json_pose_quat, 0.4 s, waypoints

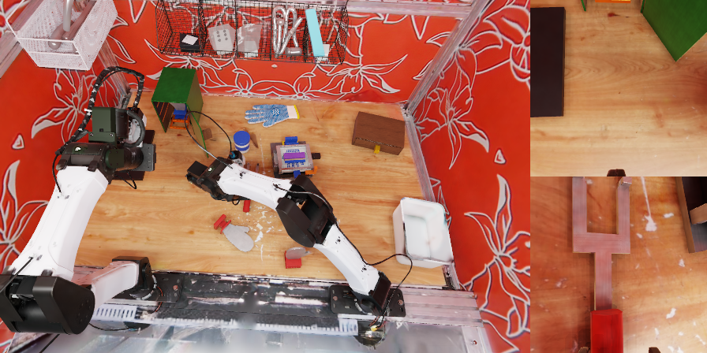R 308 48 40, 46 -33 -82, -5 -94 35, 33. L 295 310 217, 58 1 -82, 2 -100 0, 0. Camera -118 -13 857, 50 1 -86, 6 -100 2
{"right": {"position": [0.308, 0.048, 0.040], "rotation": [0.177, 0.955, 0.018, 0.238], "gripper": 0.033}, "left": {"position": [0.295, 0.310, 0.217], "rotation": [0.002, -0.953, -0.009, -0.302], "gripper": 0.000}}

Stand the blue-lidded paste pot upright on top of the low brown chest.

{"right": {"position": [0.335, 0.087, 0.088], "rotation": [0.055, 0.942, 0.091, 0.317], "gripper": 0.084}, "left": {"position": [0.295, 0.310, 0.216], "rotation": [0.003, -0.953, -0.009, -0.302]}}
